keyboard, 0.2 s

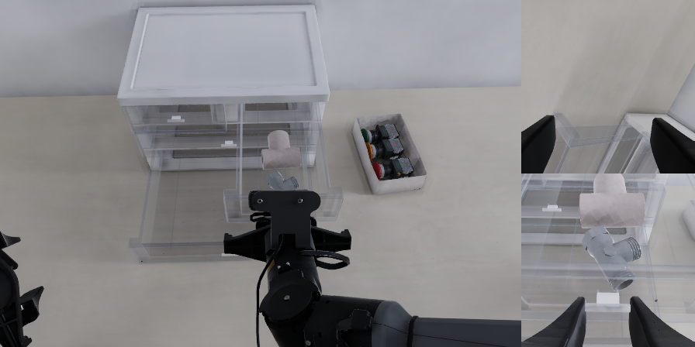R 33 518 274, -2 57 82, 100 0 2, 28. L -321 507 189, -10 79 60, -38 -59 71, 66. Camera 697, 0 83 56, 100 0 0

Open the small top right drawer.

R> x6
